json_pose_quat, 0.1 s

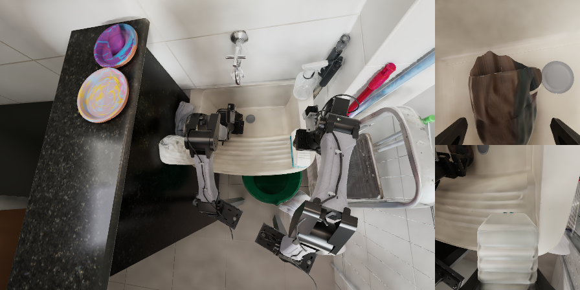R 364 -41 114, -5 31 -95, 40 -87 -30, 38. L 399 300 -148, 50 13 -86, 26 -96 0, 91. Camera 151 -10 876, 10 31 -95, 45 -86 -23
{"right": {"position": [0.364, -0.041, 0.114], "rotation": [0.158, -0.966, -0.205, -0.010], "gripper": 0.038}, "left": {"position": [0.399, 0.300, -0.148], "rotation": [0.034, -0.955, -0.129, -0.264], "gripper": 0.091}}

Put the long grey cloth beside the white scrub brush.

{"right": {"gripper": 0.000}, "left": {"position": [0.383, 0.295, -0.082], "rotation": [0.036, -0.956, -0.130, -0.260], "gripper": 0.089}}
